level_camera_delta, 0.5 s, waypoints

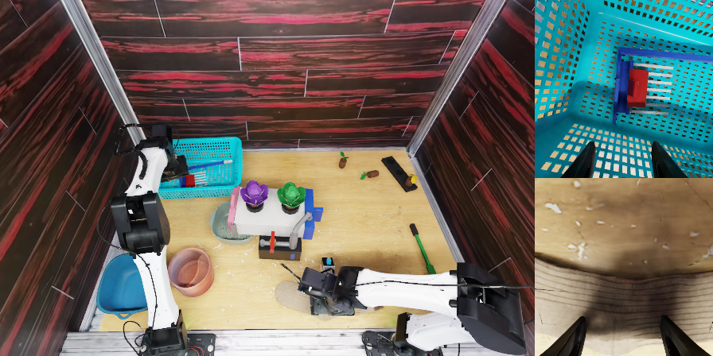R 165 865 223, -1 99 13, 100 1 -1, 65. L -330 764 634, -8 92 38, 95 -4 31, 51. Camera 882, -1 78 63, 100 1 0

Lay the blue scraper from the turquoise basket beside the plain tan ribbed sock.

R504502497498499498501 L492515519503509507501
